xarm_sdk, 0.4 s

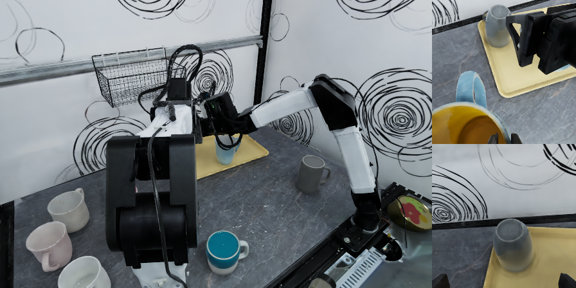R 555 -76 183, 92 11 -39, 4 -98 -17, 87. L 415 48 237, 63 -37 -68, -43 -90 9, 10. Camera -140 326 615, 69 -49 -54, -58 -82 0
right.set_servo_cartesian([554.6, -76.1, 182.9, -156.4, -65.0, -19.0])
right.set_gripper_position(782)
left.set_servo_cartesian([415.4, 48.1, 237.0, 172.9, -46.5, -20.3])
left.set_gripper_position(88)

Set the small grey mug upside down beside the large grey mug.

right.set_servo_cartesian([560.1, -76.1, 130.6, -181.4, -60.8, 2.4])
right.set_gripper_position(778)
left.set_servo_cartesian([429.0, 60.6, 243.9, 177.1, -48.3, -21.2])
left.set_gripper_position(0)
